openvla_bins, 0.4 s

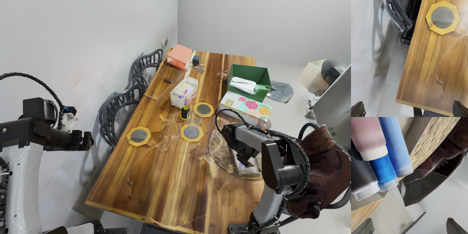R 393 198 791, 77 48 42, 58 -80 -16, 80. L -354 95 604, -1 24 97, 100 -2 2, 93. Camera 825, 0 -64 -76

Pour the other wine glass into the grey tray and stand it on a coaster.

128 128 129 127 128 128 106 128 128 128 128 128 128 255
